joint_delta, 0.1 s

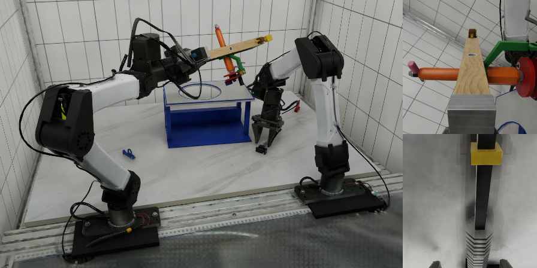R joints 11 110 72 -60 -14 56, 291 -205 22, -20 21 -96, -72 -69 -1, 43. L joints -36 55 47 10 25 59, 237 38 363, 47 -88 2, -44 -25 -86, 24. Camera -759 259 685, 85 -19 -49, -22 -98 0

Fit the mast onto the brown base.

R499500486516497500501 L500500500500500500476
